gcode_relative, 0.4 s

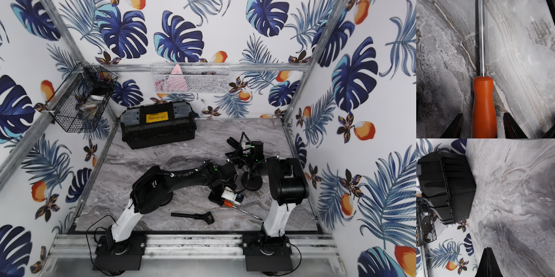R 415 -163 80, 54 73 -42, -27 -33 -91, 0. L 187 -131 27, -17 -28 -94, -90 44 3, 48. Camera -125 -60 894, 63 0 -78, 0 -100 0

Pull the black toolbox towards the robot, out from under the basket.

T2 G91 G1 X27.4 Y11.0 Z52.9 A-0.5 B-6.5 C0.5 S87.9
